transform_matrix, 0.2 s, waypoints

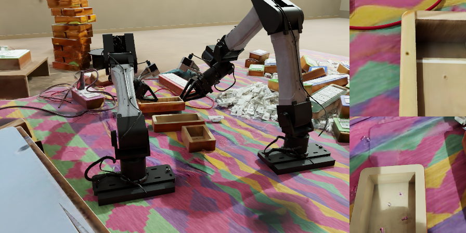R 343 -11 97, 0 82 -57, 99 -9 -13, 40. L 493 66 47, -5 -80 -60, -100 1 7, 11. Camera -664 317 462, 89 -26 -38, -28 -96 0
right matrix: 0.158 0.987 0.003 0.343 0.558 -0.092 0.824 -0.011 0.814 -0.129 -0.566 0.097; gripper: 0.040
left matrix: 0.052 -0.997 -0.050 0.493 -0.605 0.009 -0.796 0.066 0.794 0.072 -0.603 0.047; gripper: 0.011

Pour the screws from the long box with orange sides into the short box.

right matrix: 0.149 0.989 0.010 0.347 0.575 -0.095 0.813 -0.007 0.805 -0.115 -0.582 0.095
left matrix: 0.020 -0.999 -0.026 0.502 -0.582 0.010 -0.813 0.064 0.813 0.031 -0.582 0.036; gripper: 0.000
